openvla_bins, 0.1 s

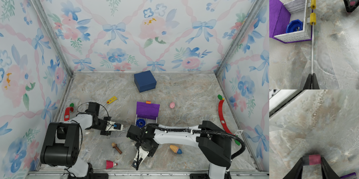R 55 330 837, -5 60 80, -84 -46 29, 32. L -97 226 895, 73 34 60, -15 93 -34, 3. Camera 881, 0 -62 -78

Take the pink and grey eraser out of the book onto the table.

127 128 128 128 127 129 80 128 128 128 128 128 128 0
